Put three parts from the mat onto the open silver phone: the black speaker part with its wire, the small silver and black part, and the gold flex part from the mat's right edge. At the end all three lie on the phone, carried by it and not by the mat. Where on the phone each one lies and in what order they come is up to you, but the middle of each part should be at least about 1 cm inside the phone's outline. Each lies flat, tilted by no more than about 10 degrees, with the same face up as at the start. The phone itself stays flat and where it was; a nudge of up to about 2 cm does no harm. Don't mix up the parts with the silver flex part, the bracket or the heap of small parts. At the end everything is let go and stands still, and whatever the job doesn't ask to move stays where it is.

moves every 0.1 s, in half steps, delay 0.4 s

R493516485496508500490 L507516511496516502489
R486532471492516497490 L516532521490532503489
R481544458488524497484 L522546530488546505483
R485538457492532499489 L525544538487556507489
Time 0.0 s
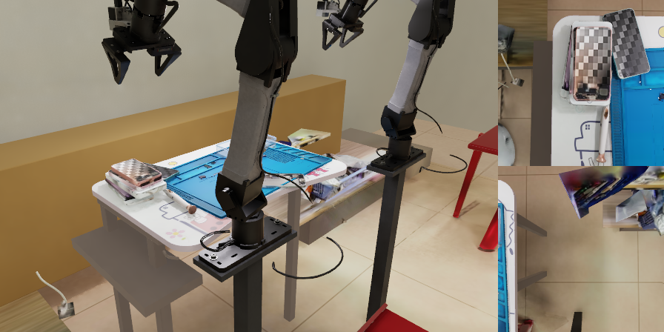C524 R562549594468589531571501570092 L436545475469589534570498571092

R489530459494538502484 L523540538489558511483
R489528461496540502489 L523536542489560511489
R489532463494542502483 L523540542489562509483
R489534463494542502489 L523540542489562509489
R491534463494544502484 L523548542489562507483
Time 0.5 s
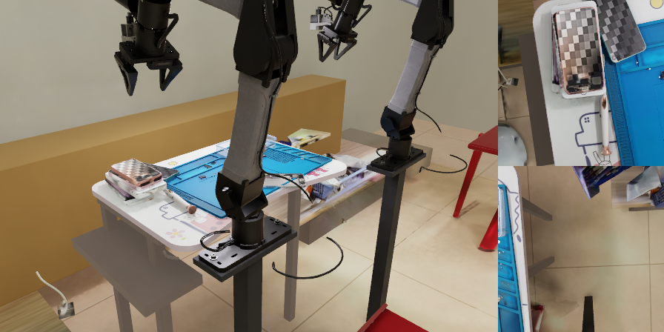C524 R558557588474593525574503567072 L439553477476592532580501559071

R489534463494542502489 L525552542487562507489
R489534463494542502494 L523552542488560505494
R489536463494542502500 L523550542488560505500
R489538463492542501500 L523550540488560505500
R487542463490542499500 L525552540486562505500
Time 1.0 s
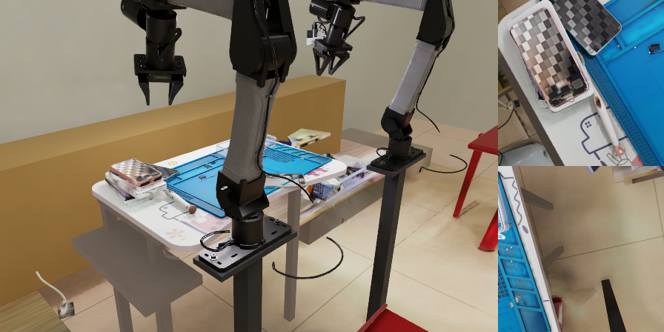C524 R554566578482596522585504552046 L445561484483594531596508528044

R487544463490542497500 L525554538486562505500
R485550463490542495500 L525554536485560507500
R487552461488542495500 L523556534483560507500
R487552463488540495500 L524554532483560507500
R487550461488540495500 L522556532483560507500
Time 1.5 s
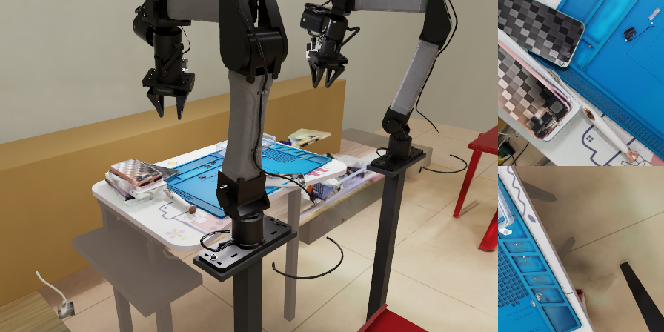C524 R550575568487597519594506533041 L452572492492596527599511488039

R485552459488540493500 L522558528481560507500
R485552455486538493500 L522558526481560507500
R485552455486538493500 L522558526481560507500
R486552453484538495500 L524558526481560507500
R488552451482538495500 L524558524479560506500
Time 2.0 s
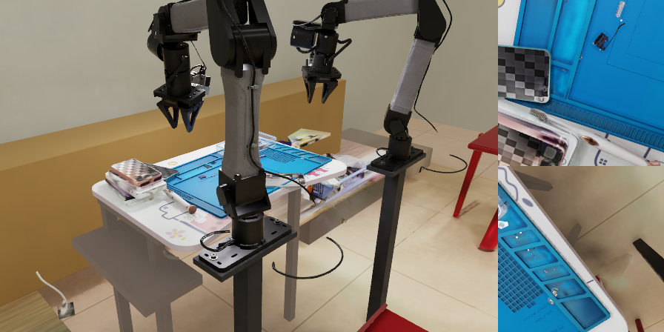C524 R545585559493599514599505514041 L458583499498598520588511454039

R490550451482536495500 L522554522482556505500
R491544455485534493500 L519548517484550505500
R493538461486528493500 L513536515486544505500
R500526472490522493500 L509522509490532505500
R506522476490518493500 L508518507490528503500
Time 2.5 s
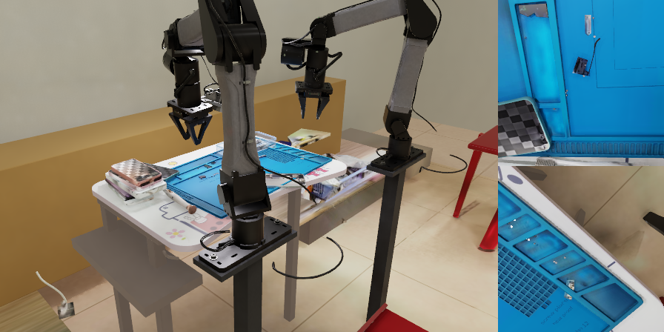C524 R540594551497600508600504495041 L463593504500599511566508426039

R508520477493516491500 L505512508492524503500
R510522477491514491500 L507514509490524501500
R510524477491512489500 L507514509492522501500
R512522479491512489500 L507512509492522501500
R512522477493512489500 L508512507492520503500
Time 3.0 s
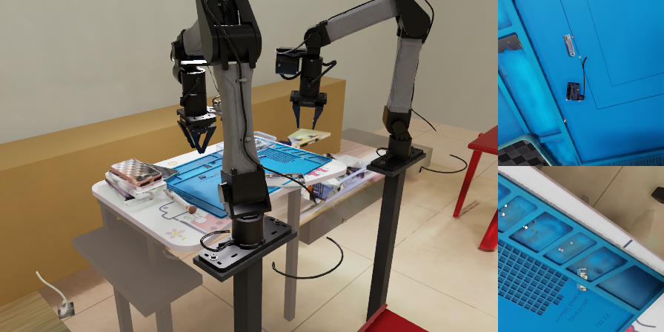C524 R537599546497600503598504482041 L466600507500600506550505413039

R512520477493512491500 L508512507492520503500
R515516481493510491500 L506508504492516501500
R517512487495508490500 L502504502494512502500
R519510491495504490500 L500500500494508502500
R519508491497504490500 L500500498494506502500
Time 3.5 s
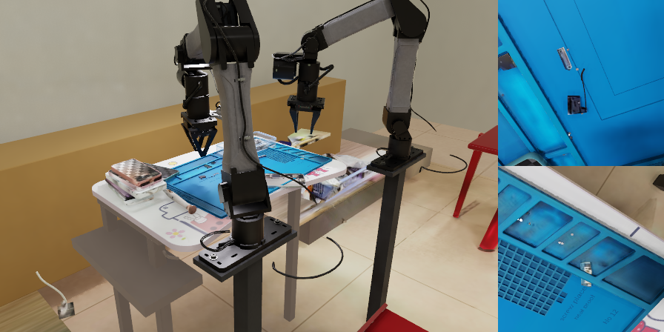C524 R535602544497600500597503477041 L467602508499600503541503409039

R519508491497502490500 L502500498494506500500
R519506491497502490500 L502500498494506500500
R519506491497502490500 L502502494494506500500
R519504493497502492500 L505502490492504499500
R518502495499502492500 L505502488494502500500
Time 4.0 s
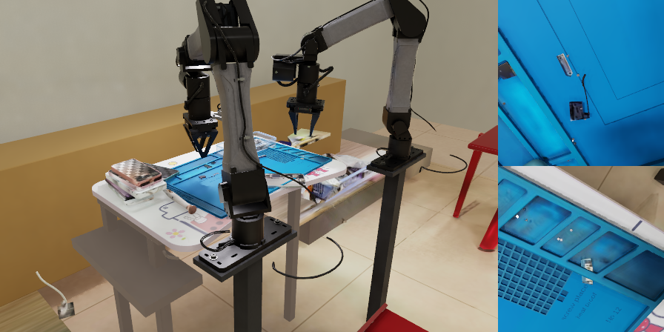C524 R535603543497600499597503475041 L467603509499600503537503407039

R516502497499500492500 L505500488
R512500499 L503500490
R506500500 L503500492
L502500494
hold
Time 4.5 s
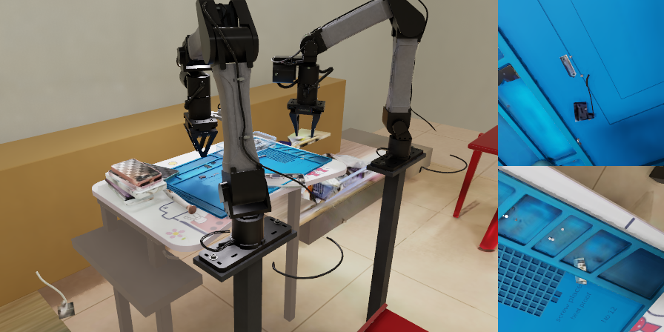C524 R536604542500600498596500473041 L467604510498600502535502406039

hold
hold
hold
hold
R496498500
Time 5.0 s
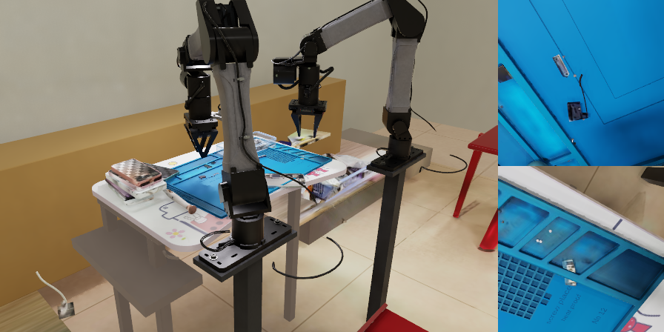C524 R537604542502600498596497473041 L468604509499600501534501406039

R496498502
R496498500
R490526501500498502500 L496528500500496500500
R484550503500496502500 L494552502
R478566502500494504500 L491566507502494500500
R476566502500494506500 L485564519506492500500
R472550502501494510500 L482554525508492503500
R472540502501496512500 L484546525508492503500
R478536502501496510500 L486538523508492503500
R484532503501498508500 L487536519506494502500
R486530503501498508500 L487534517506494502500
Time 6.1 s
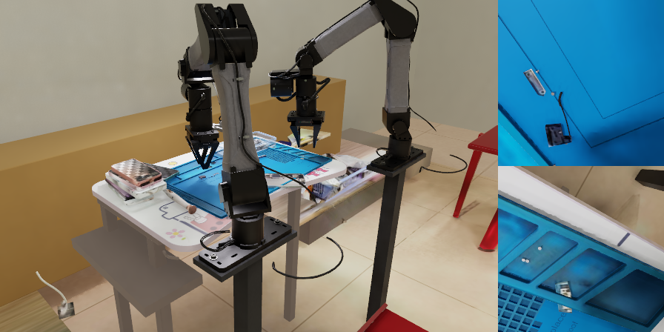C524 R537613542506600498597493475041 L468612506500600497534497406039

R488526501501498508500 L489532515504494502500
R488526501502498506500 L489530515504494502500
R488526501500498506500 L489530513504494500500
R488524501500498506500 L489528511504494500500
R492518501500498506500 L489522511504494500500
